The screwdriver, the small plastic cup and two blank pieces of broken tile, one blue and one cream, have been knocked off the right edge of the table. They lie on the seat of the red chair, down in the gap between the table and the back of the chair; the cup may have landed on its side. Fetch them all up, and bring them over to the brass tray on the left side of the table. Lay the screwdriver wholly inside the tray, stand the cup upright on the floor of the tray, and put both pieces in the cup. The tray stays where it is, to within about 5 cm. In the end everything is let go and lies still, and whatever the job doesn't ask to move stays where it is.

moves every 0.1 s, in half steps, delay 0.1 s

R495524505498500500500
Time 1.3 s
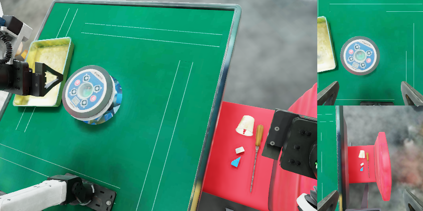C566 R536596267517587546594499466094 L404597311514589543595500470094

R492550511496498501500
R485596520492498499460
R481616533495496497460
R480628541497498494469
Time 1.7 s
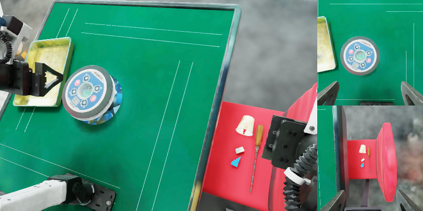C566 R533610267512592538595500469064 L404597311514589543595500470094

R485630551501500492489
R490630556505502491494
R493634560505502491500
R497642561505504493500
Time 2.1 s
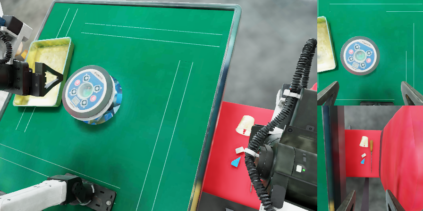C566 R527635270510595530596498473044 L404597311514589543595500470094

R499648563505504493500
R505650558509504493500
R509648557513504492500
R515648556515504494500
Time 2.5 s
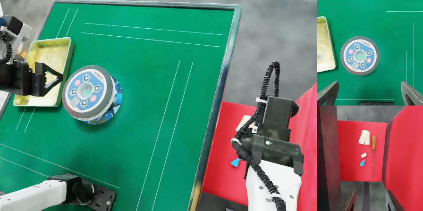C566 R525663274510597524597496475044 L404597311514589543595500470094

R516650556517504493500
R520650556521504493500
R524648553521504493500
R543640546521504493500
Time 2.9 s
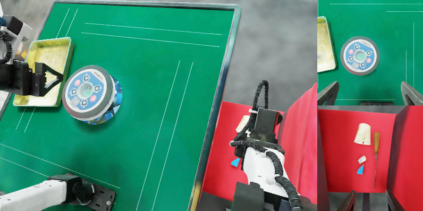C566 R525691275509597521597496475044 L404597311514589543595500470094

R563634541523504492500
R563620541523502492500
R556608550521500491500
R538582565523494492500
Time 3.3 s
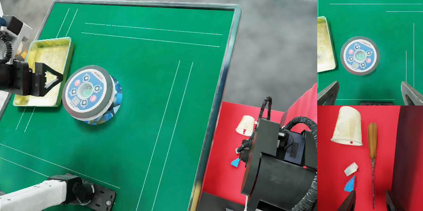C566 R531717274511597521596495471044 L404597311514589543595500470094

R528564565521494493500
R519536544516496496500
R512516527510498499500
R508504515506498501500
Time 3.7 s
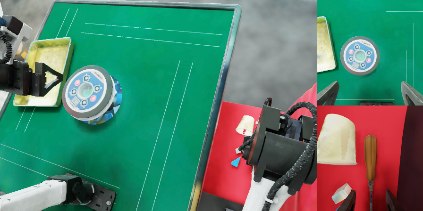C566 R534727280514595528596494472044 L404597311514589543595500470094

R506502511
R505504509
R503504508
R503504508
R503504508
R503504508
R503504508
R503504508
R503504508
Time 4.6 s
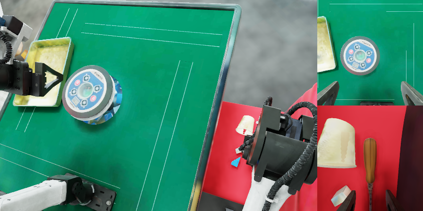C566 R535727281514595529596494473044 L404597311514589543595500470094

R501504504
R498506500
R497506496
R497504496
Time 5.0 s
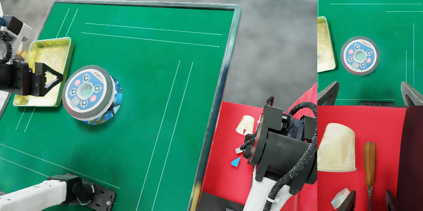C566 R535727282514594530596495473044 L404597311514589543595500470094

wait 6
R503520504
R506538511
R508550515
R509550517
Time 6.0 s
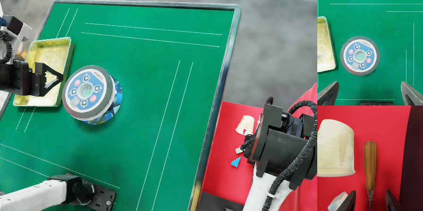C566 R536731283513595529596495473044 L404597311514589543595500470094

R508534515
R506522511
R503510506
R501508504
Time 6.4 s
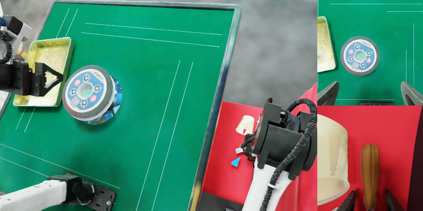C566 R536737284513595529596495473044 L404597311514589543595500470094

R500506502502500500460
R500502502502500500460
R501500504502500500478
R500500502502500500480
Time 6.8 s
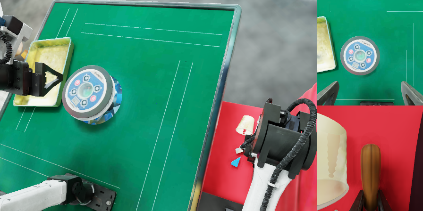C566 R536738284513595530596495473021 L404597311514589543595500470094

R502500502502500500480
R500500502500500500480
R498476498
R497452494
R492404487
R492354489
R494320503
R495314509
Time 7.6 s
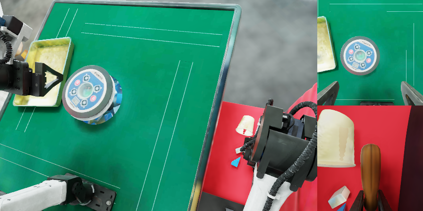C566 R535722281513594530596495473021 L404597311514589543595500470094

R488322500
R479334481490502503490
R473342466484502504490
R468344462483502507490
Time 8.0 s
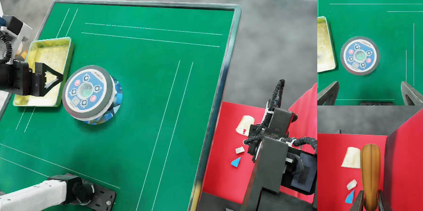C566 R537696286516591537596494473021 L404597311514589543595500470094

R465340467483502507490
R468334476486504504490
R441342483486504504490
R412356483486506504490
